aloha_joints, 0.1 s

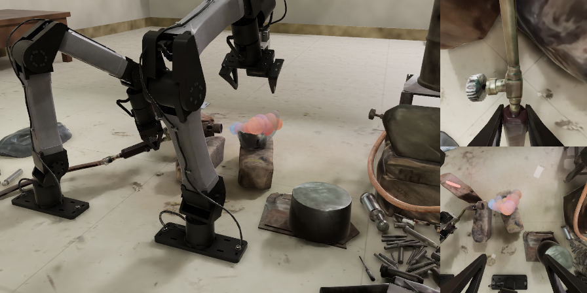R joints -10 70 92 -82 -5 -9, 258 -241 299, 50 0 -87, 0 -100 0, 92. L joints -26 89 60 -42 -6 24, 311 84 77, 33 -4 -94, -72 -66 -22, 35. Camera -675 -532 549, 85 35 -39, 38 -93 0
[-0.456, 1.558, 1.040, -0.725, -0.098, 0.411, 0.38, -0.180, 1.225, 1.609, -1.426, -0.079, -0.159, 1.00]

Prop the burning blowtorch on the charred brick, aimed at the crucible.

[-0.465, 1.584, 0.999, -0.665, -0.104, 0.412, 0.00, -0.180, 1.225, 1.609, -1.426, -0.079, -0.159, 1.00]
